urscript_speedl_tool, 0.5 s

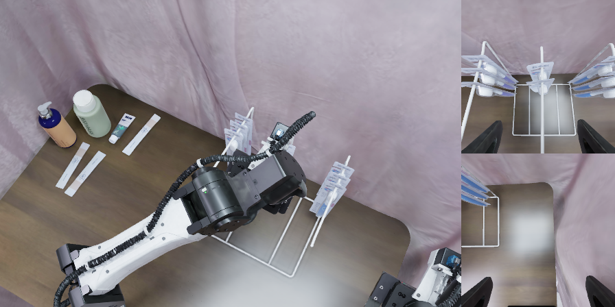R 304 764 82, 19 89 42, 88 3 -48, 94. L 71 734 307, 31 73 60, 88 2 -48, 78. Camera 1063, 0 91 43, 100 0 0

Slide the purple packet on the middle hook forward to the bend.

speedl(in_tool([0.000, 0.000, 0.000, 0.00, 0.00, 0.00]), a=5) # right
rq_move(0) # right
speedl(in_tool([0.076, 0.008, 0.113, -0.12, -0.11, -0.06]), a=5) # left
rq_move(44) # left
